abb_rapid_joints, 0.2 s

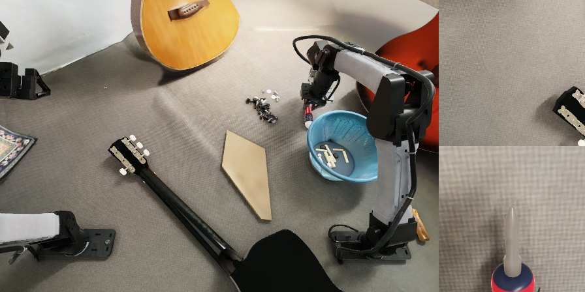R joints 11 137 115 -66 3 18, 466 -314 28, 6 -2 -100, -11 -99 2, 23. L joints 12 77 99 -84 6 12, 277 446 313, 48 1 -88, -1 -100 -2, 92. Camera -84 5 707, 49 1 -87, 1 -100 0
T_ROB_R: MoveAbsJ [11.0,136.5,114.7,-65.7,2.5,17.6], vmax, fine, tool0;
T_ROB_R: g_MoveTo 23.5;
T_ROB_L: MoveAbsJ [12.0,77.4,99.1,-84.2,5.5,12.0], vmax, fine, tool0;
T_ROB_L: g_MoveTo 91.8;

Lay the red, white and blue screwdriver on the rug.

T_ROB_R: MoveAbsJ [11.2,137.0,115.2,-65.3,2.3,17.2], vmax, fine, tool0;
T_ROB_R: g_MoveTo 44.0;
